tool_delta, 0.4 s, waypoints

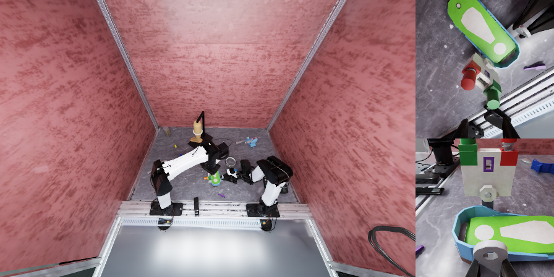R 122 828 324, -97 24 -8, -9 -1 100, 18. L 22 682 308, 0 100 1, 78 1 -63, 33. Camera 873, 1 77 64, 100 -1 0

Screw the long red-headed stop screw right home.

R500500500500500500482 L505494485499497437501
